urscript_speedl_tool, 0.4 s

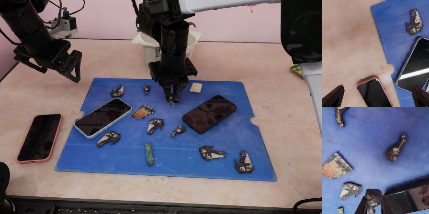R 27 379 459, -1 100 1, 97 1 26, 17. L -255 318 474, 4 96 28, 94 6 -34, 92. Camera 445, 0 68 74, 100 0 0

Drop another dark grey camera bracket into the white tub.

speedl(in_tool([0.111, 0.027, -0.095, 0.13, 0.32, 0.05]), a=5) # right
rq_move(255) # right
speedl(in_tool([0.004, 0.005, 0.000, 0.00, 0.00, 0.01]), a=5) # left
rq_move(0) # left
